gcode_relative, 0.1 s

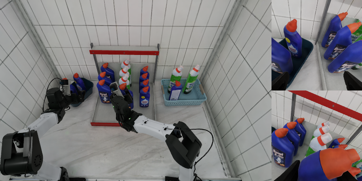R 420 29 268, 99 10 -12, 13 -94 33, 61. L 463 305 199, 90 -22 -37, -14 -97 22, 92. Camera -116 -57 900, 65 1 -76, 1 -100 0

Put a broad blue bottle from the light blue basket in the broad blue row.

T1 G91 G1 X1.2 Y8.3 Z-1.8 A0.0 B0.0 C0.0 S20.7
T2 G91 G1 X1.8 Y8.4 Z0.0 A-0.1 B0.1 C-0.1 S91.5
